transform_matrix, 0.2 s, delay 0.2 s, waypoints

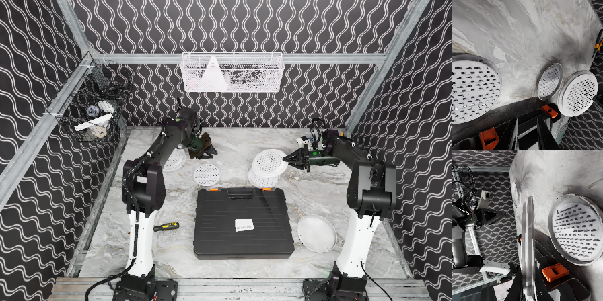R 446 -194 129, 16 92 -35, -8 -34 -94, 11. L 474 102 136, 15 -61 -78, 21 -75 63, 25. Camera -123 48 879, 64 0 -77, 0 -100 0
right matrix: 0.984 -0.079 0.162 0.446 -0.179 -0.336 0.925 -0.194 -0.018 -0.938 -0.345 0.129; gripper: 0.011
left matrix: 0.967 0.209 0.149 0.474 0.256 -0.747 -0.613 0.102 -0.017 0.631 -0.776 0.136; gripper: 0.025

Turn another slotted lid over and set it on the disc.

right matrix: 0.983 -0.085 0.160 0.446 -0.180 -0.339 0.923 -0.184 -0.024 -0.937 -0.349 0.099; gripper: 0.000
left matrix: 0.967 0.210 0.144 0.474 0.253 -0.744 -0.619 0.072 -0.023 0.635 -0.772 0.126; gripper: 0.024
